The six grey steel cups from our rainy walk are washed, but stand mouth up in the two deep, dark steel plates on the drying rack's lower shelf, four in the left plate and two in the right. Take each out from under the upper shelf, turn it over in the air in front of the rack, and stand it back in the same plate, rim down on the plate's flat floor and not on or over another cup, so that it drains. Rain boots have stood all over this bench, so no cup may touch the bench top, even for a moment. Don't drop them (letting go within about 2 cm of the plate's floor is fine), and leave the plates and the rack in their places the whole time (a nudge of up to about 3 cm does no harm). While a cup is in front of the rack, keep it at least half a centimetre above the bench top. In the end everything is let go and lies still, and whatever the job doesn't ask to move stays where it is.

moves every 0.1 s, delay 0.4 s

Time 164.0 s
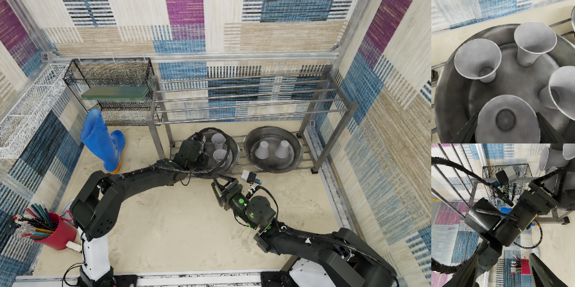C552 R499670347431495572495600502061 L485699390524564573595500468060

L499444499505500496500
L500437499506500496500
L499441493508498491500
L498452485507496487500
L495464476507494482500
L497470472508493478500
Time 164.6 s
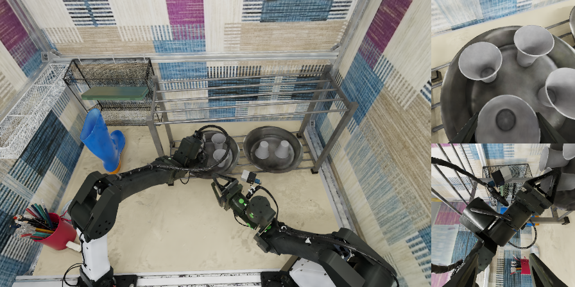C552 R499670347431495572495600502061 L485694390524565572595500468060

L500470473509492473500
L502465477511492470500
L502461479511492467500
L502459480512492466500
L502459481511493466500
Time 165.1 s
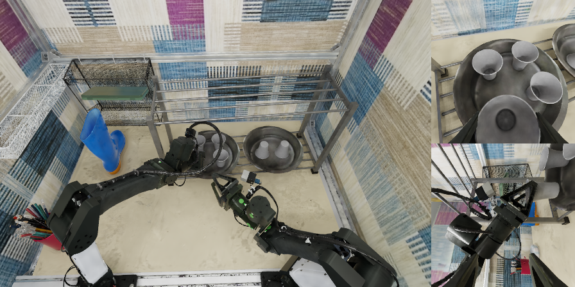C552 R499670347431495572495600502061 L483685384527560575596491473060

L502460481511494466500
L501460482510495465500
L500461482509495465500
L500461482508496465500
L500461482508497464500
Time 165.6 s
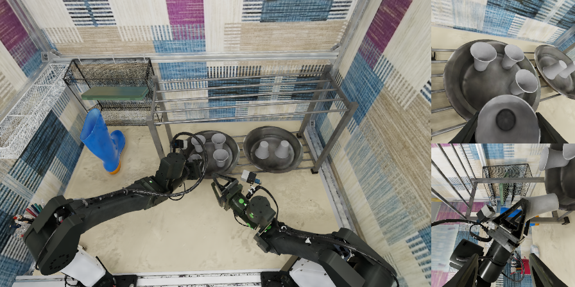C552 R499670347431495572495600502061 L483682373536547580591464480060

L499462483508499464500
L498462483507500465500
L499462483507501465500
L500461481507503464500
L499458480507504464500
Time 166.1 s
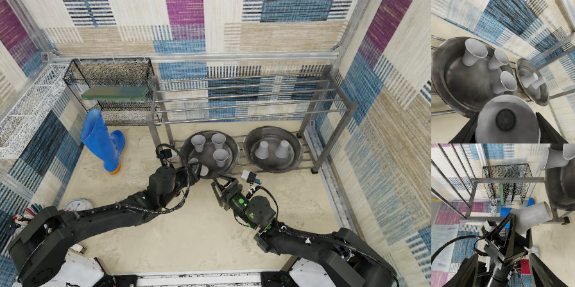C552 R499670347431495572495600502061 L482677365545530584573434484060

L497456478507505463500
L499465482506505469500
L502475486504505475500
L503486490503505482500
L504494491501505486500
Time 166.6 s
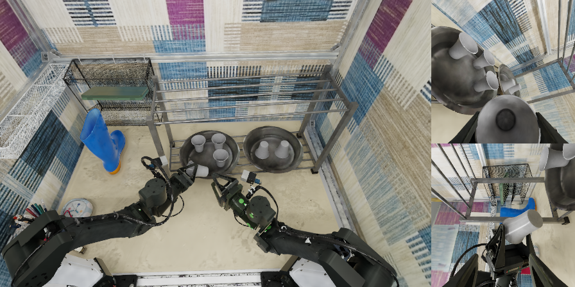C552 R499670347431495572495600502061 L480674360551513585547413486060

L504499491501505490500
L502493489501505488500
L501487487502505485500
L500485487503505485500
L500484487503505484500
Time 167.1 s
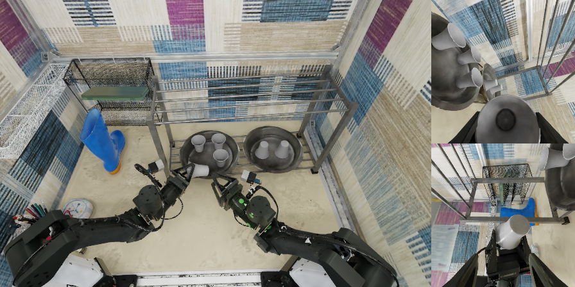C552 R499670347431495572495600502061 L481671358554503584527405485060

L500484487503506484500
L501485488503505487500
L501486490504505490500
L501487491504504493500
L500490492504503495500
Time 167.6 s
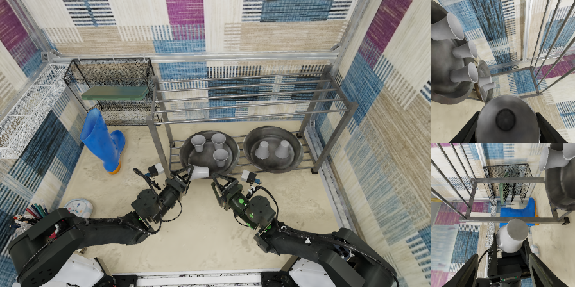C552 R499670347431495572495600502061 L480671356556498583515402487060

L500491492503503496500
L500492492503503496500
L500492493503502497500
L500492495503502497500
L500493497
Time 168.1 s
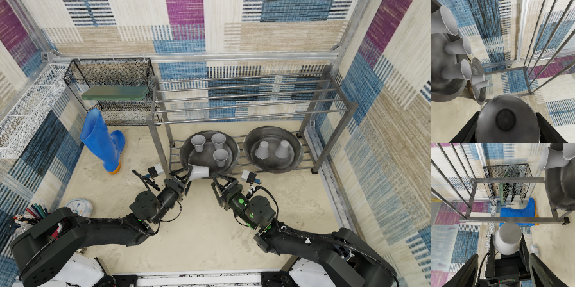C552 R499670347431495572495600502061 L481669355557494582508401486060

L499495499
L499497500
hold
hold
hold
